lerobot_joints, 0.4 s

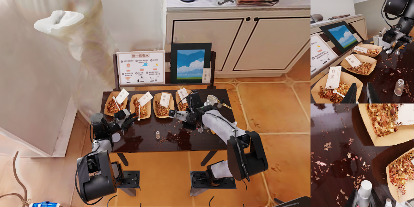R joints 19 81 48 -35 -5 -58, 282 -111 65, 31 21 -93, 94 -25 26, 20. L joints 17 67 13 35 72 25, 264 147 150, 55 -83 -11, -83 -54 -12, 18. Camera -154 30 940, 53 2 -85, 1 -100 -2
{"right_j1.pos": 18.8, "right_j2.pos": 80.8, "right_j3.pos": 48.2, "right_j4.pos": -35.5, "right_j5.pos": -5.3, "right_j6.pos": -57.6, "right_grip.pos": 22, "left_j1.pos": 16.7, "left_j2.pos": 66.8, "left_j3.pos": 13.4, "left_j4.pos": 35.2, "left_j5.pos": 72.3, "left_j6.pos": 25.2, "left_grip.pos": 19}

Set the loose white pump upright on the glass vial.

{"right_j1.pos": 16.0, "right_j2.pos": 70.3, "right_j3.pos": 32.5, "right_j4.pos": -7.4, "right_j5.pos": -20.4, "right_j6.pos": -48.1, "right_grip.pos": 18, "left_j1.pos": 16.7, "left_j2.pos": 66.8, "left_j3.pos": 13.4, "left_j4.pos": 35.2, "left_j5.pos": 72.3, "left_j6.pos": 25.2, "left_grip.pos": 20}
